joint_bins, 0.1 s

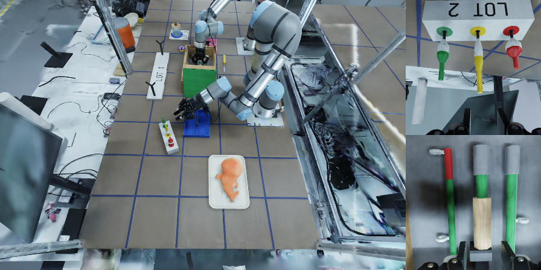R joints 114 -69 108 -130 -89 -244, 458 -20 64, 0 1 -100, -100 4 0, 40. L joints -51 -102 -135 27 75 -171, 576 578 224, 81 32 -49, -37 93 0, 33. Camera 455 1131 1014, -2 -48 -87, -100 -1 3

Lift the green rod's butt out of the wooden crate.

128 129 128 127 128 128 122 128 128 128 128 128 128 98
